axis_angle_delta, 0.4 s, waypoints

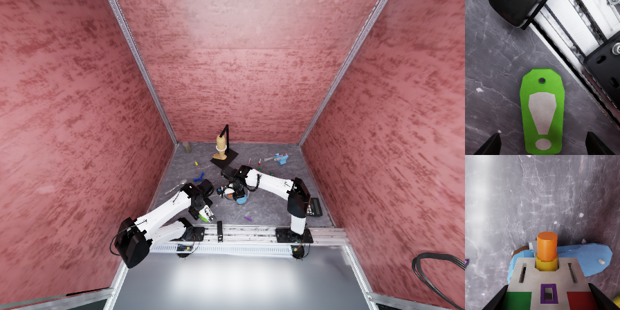R 207 31 117, 7 11 -99, 96 27 10, 63. L 102 214 86, -4 -6 -100, -75 66 -1, 73. Camera -130 52 873, 64 0 -77, 1 -100 1

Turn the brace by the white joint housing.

right position: -1.6 -2.4 -1.7; rotation: -0.88 0.46 -0.12 6.3; gripper: 2.2
left position: -0.1 0.0 0.0; rotation: 0.59 0.80 0.16 0.2; gripper: 7.2
